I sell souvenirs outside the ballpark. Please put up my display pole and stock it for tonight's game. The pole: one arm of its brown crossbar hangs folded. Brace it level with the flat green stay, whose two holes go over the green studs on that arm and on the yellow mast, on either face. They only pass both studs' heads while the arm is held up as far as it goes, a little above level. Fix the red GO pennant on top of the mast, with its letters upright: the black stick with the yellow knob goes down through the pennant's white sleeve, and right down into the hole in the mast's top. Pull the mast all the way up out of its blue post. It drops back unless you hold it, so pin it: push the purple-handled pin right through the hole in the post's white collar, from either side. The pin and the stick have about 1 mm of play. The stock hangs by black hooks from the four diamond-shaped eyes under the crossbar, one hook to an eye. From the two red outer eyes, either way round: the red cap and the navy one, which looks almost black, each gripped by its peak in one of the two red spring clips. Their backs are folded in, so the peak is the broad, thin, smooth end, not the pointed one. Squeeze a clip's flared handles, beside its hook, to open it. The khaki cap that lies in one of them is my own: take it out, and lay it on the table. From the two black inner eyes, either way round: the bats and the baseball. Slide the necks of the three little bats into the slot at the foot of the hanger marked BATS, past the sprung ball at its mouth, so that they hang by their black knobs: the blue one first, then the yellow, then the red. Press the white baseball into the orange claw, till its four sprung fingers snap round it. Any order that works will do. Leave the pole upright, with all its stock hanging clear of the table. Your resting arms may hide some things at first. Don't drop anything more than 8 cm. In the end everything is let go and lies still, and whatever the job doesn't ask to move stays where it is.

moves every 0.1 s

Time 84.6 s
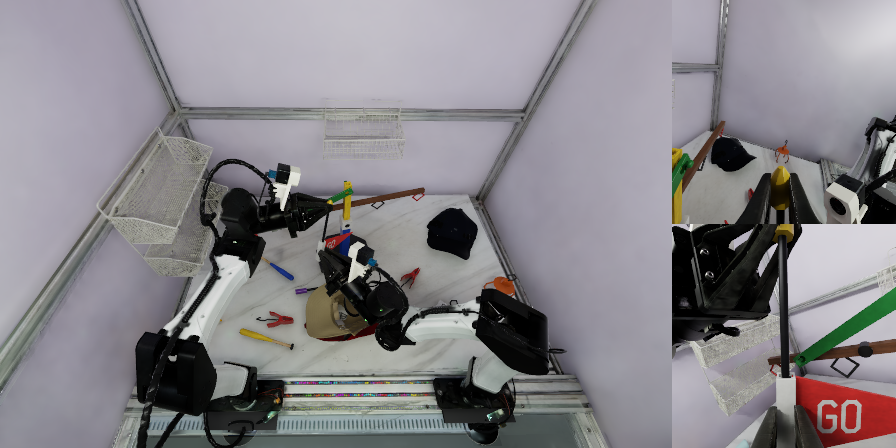C551 R494647351436473572564533569013 L499618360598489518514474404014

L499511499
L499511498
L499510498
L499510497
L499509497
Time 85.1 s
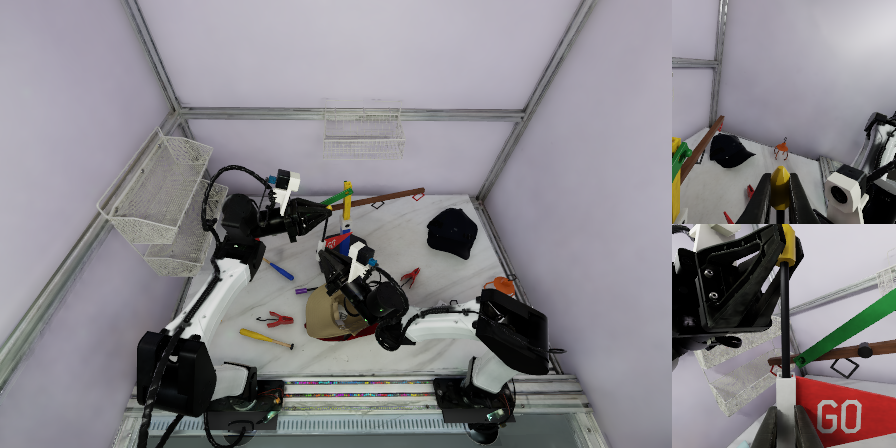C551 R495647351436473572564533569013 L499621359598489517514474404014

L499509497
L499510498
L499510498
L499510498
L499510497
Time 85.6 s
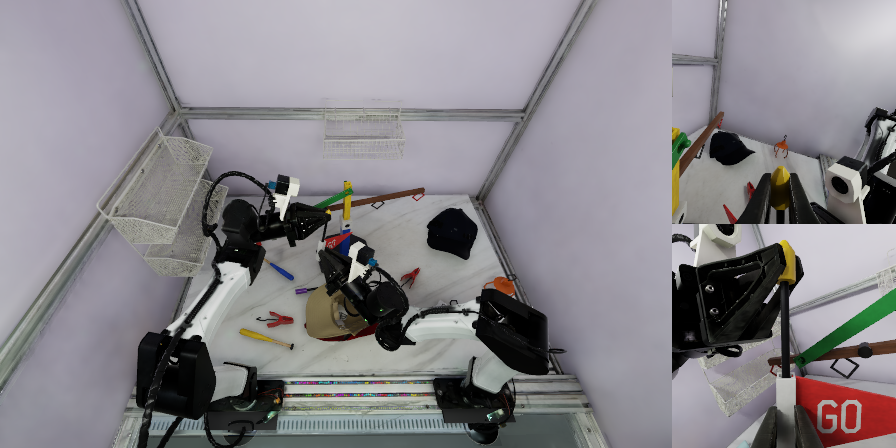C551 R495647351436473572564533569013 L498624358598489517514474404014

L499510497
L499509498
L499510498
L499510497
L499510498
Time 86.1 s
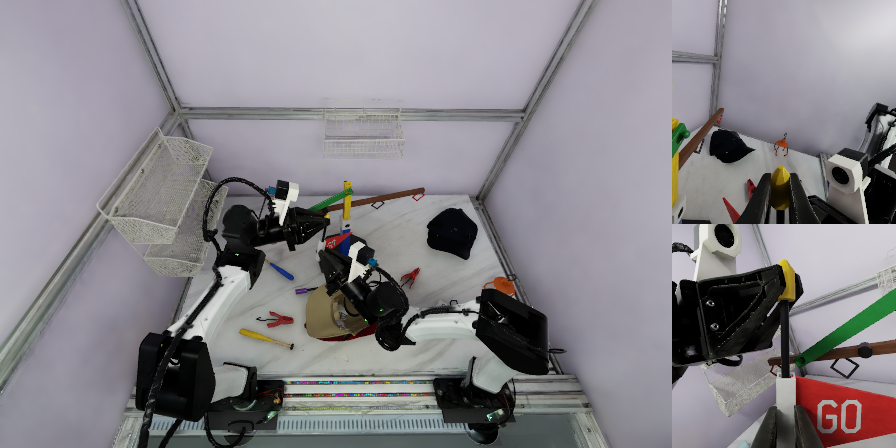C551 R495647351436473572564533569013 L498627357598489517514474404014

L499510498
L499510497
L498510497
L498510497
L499510497
